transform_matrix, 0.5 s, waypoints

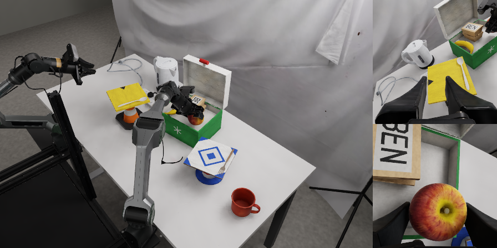R 471 -64 159, 54 -15 -83, 24 -92 32, 72. L 189 277 362, 89 -12 -44, -30 -88 -38, 26. Camera -230 -798 1037, 49 55 -68, 75 -67 0
right matrix: 0.809 0.238 0.537 0.471 0.368 -0.918 -0.147 -0.064 0.458 0.317 -0.831 0.159; gripper: 0.072
left matrix: 0.338 -0.298 0.893 0.189 -0.467 -0.877 -0.116 0.277 0.817 -0.378 -0.436 0.362; gripper: 0.026

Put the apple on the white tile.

right matrix: 0.803 0.238 0.546 0.469 0.368 -0.919 -0.141 -0.065 0.469 0.314 -0.826 0.174; gripper: 0.059
left matrix: 0.337 -0.298 0.893 0.189 -0.467 -0.877 -0.117 0.277 0.817 -0.377 -0.435 0.363
